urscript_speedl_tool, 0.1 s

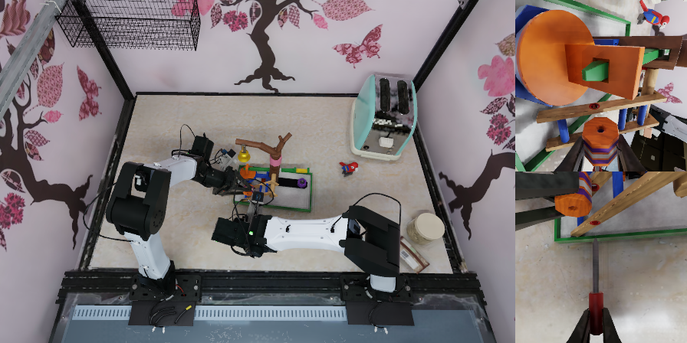R -24 861 294, -9 85 52, 97 18 -13, 12. L -37 849 411, 85 51 -9, 51 -86 -7, 29. Camera 918, 0 87 49, 100 0 0

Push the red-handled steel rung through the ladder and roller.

speedl(in_tool([0.000, 0.000, 0.000, 0.00, 0.00, 0.00]), a=5) # right
rq_move(255) # right
speedl(in_tool([-0.001, -0.002, 0.006, 0.00, 0.00, 0.00]), a=5) # left
rq_move(255) # left
